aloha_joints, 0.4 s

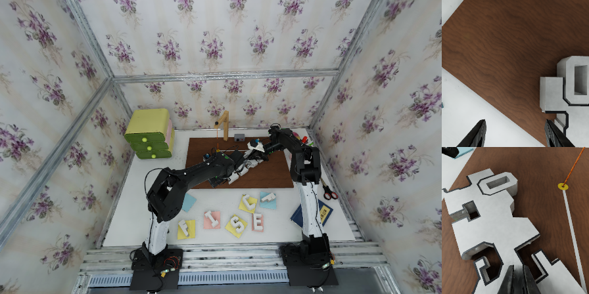R joints 4 146 122 -66 -55 -91, 473 -128 54, -6 82 -57, 100 8 1, 8. L joints -46 117 92 -60 -27 -82, 334 64 83, 37 25 -89, 60 -80 3, 61. Camera -124 35 866, 64 0 -77, -2 -100 -2
[-0.800, 2.038, 1.600, -1.046, -0.463, -1.434, 0.63, 0.072, 2.556, 2.124, -1.146, -0.966, -1.581, 0.08]

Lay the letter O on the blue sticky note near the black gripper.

[-0.761, 2.260, 1.918, -1.122, -0.546, -1.366, 0.65, 0.076, 2.561, 2.124, -1.152, -0.948, -1.582, 0.08]
